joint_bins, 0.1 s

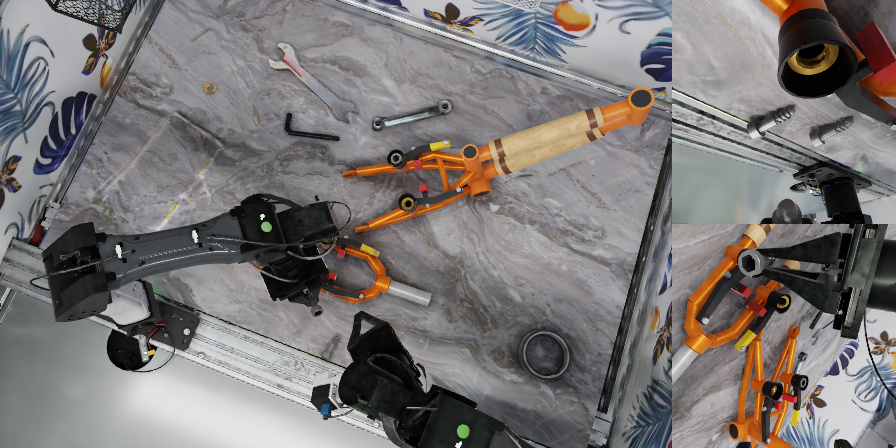R joints 85 52 64 -65 30 -71, 104 -94 258, 53 48 -70, 35 63 70, 39. L joints -51 90 68 -57 29 -101, 131 14 126, -28 -42 -86, 74 -67 8, 12. Camera 15 -73 1181, 23 8 -97, 35 -94 0

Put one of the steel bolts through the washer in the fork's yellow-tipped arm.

128 128 128 128 128 128 108 132 132 135 127 136 129 0
